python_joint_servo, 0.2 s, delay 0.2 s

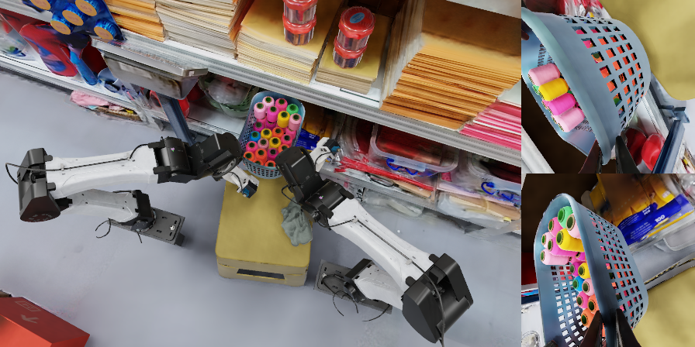R joints 56 74 49 -21 22 81, 248 -49 -102, 66 33 -68, -30 -71 -64, 15. L joints -56 67 49 -35 -19 76, 220 86 -102, 60 -28 -75, -59 48 -64, 14. Camera -91 -76 705, 32 11 -94, 29 -96 -1
right.servo_j([0.985, 1.291, 0.850, -0.372, 0.376, 1.412])
right.gripper.move(0.015)
left.servo_j([-0.974, 1.171, 0.847, -0.605, -0.337, 1.328])
left.gripper.move(0.014)

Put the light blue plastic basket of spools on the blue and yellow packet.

right.servo_j([0.771, 1.471, 0.763, 0.005, 0.283, 1.280])
right.gripper.move(0.000)
left.servo_j([-0.767, 1.469, 0.830, -0.144, -0.154, 1.605])
left.gripper.move(0.000)
